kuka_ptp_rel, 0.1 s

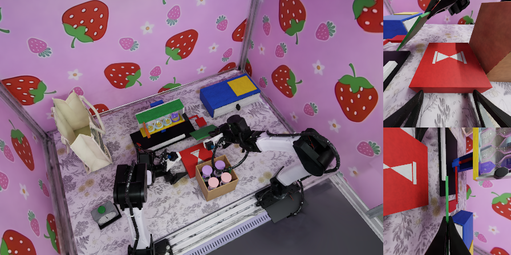R joints 21 77 31 11 -8 -77, 342 -153 106, 72 41 -56, 62 -1 78, 4. L joints -22 117 45 24 60 43, 296 28 22, -1 -93 -37, -100 1 1, 89. Camera -185 196 1096, 50 -24 -83, -43 -90 -1

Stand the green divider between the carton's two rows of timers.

R: PTP_REL {A1 0.10, A2 0.00, A3 -0.08, A4 0.10, A5 0.08, A6 0.05}
R: GRIP(0.0)
L: GRIP(89.6)
